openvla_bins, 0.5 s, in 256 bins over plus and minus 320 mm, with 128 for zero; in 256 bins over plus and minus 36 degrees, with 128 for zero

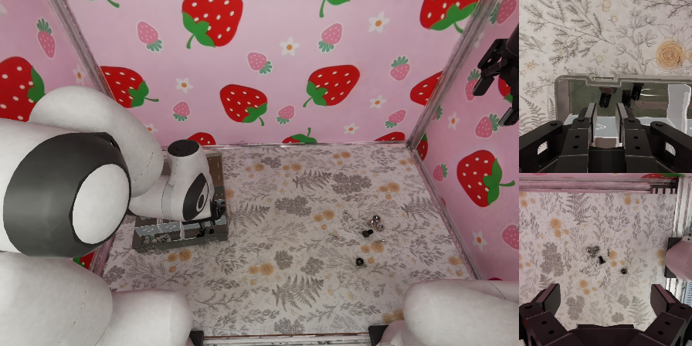R 437 -125 544, 3 64 76, 3 76 -65, 85. L -161 152 892, 2 64 77, -99 14 -9, 20. Camera 866, -2 -64 -77

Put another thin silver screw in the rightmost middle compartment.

128 128 128 128 128 128 255 172 125 124 127 96 91 59
